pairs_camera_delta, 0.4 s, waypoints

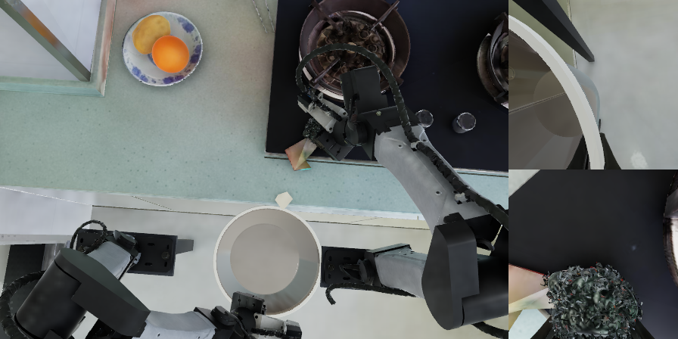R 156 -76 806, -21 -4 98, 67 -73 11, 54. L 14 303 813, 40 9 91, -17 99 -2, 12. Camera 816, 0 -18 -98

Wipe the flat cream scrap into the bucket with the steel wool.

R: position x=-14 y=+17 z=-2 rotation rx=-1.5 ry=-0.7 rz=-0.7 grip=-5 | L: position x=+0 y=+0 z=+0 rotation rx=+0.0 ry=+0.1 rz=+0.1 grip=-12
